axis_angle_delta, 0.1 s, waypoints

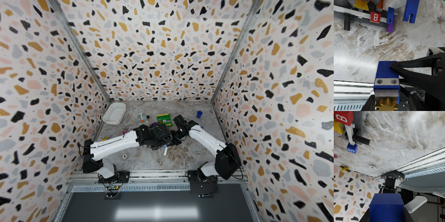R 173 -59 170, -19 67 -72, -87 -46 -20, 36. L 157 -32 215, 26 -30 -92, 36 -85 38, 42. Camera -138 -48 898, 64 -2 -77, -1 -100 1

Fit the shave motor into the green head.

right position: 0.0 0.2 0.4; rotation: 0.98 0.18 0.00 0.8; gripper: 0.0
left position: -0.8 2.0 2.3; rotation: 0.37 0.58 -0.73 0.9; gripper: 4.2
